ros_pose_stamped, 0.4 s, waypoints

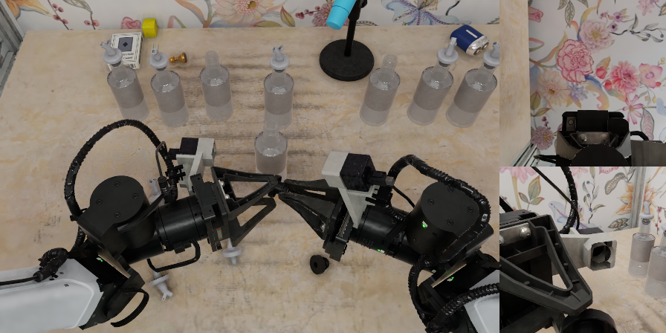R 268 -21 194, 40 92 0, 92 -40 0, 12. L 268 8 187, 37 -93 -2, 0 -2 100, 56. Camera -8 0 705, 52 5 -85, 3 -100 -4
right_pose: {position: {x: 0.2679, y: -0.0208, z: 0.1937}, orientation: {x: -0.592, y: -0.388, z: -0.592, w: 0.385}}
right_gripper: {position: 0.0123}
left_pose: {position: {x: 0.2683, y: 0.0083, z: 0.1866}, orientation: {x: 0.702, y: 0.131, z: 0.134, w: 0.687}}
left_gripper: {position: 0.0565}

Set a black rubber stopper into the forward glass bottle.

right_pose: {position: {x: 0.2679, y: -0.0208, z: 0.1938}, orientation: {x: -0.592, y: -0.388, z: -0.592, w: 0.385}}
right_gripper: {position: 0.0000}
left_pose: {position: {x: 0.2747, y: 0.0054, z: 0.1952}, orientation: {x: 0.696, y: 0.122, z: 0.144, w: 0.692}}
left_gripper: {position: 0.0168}
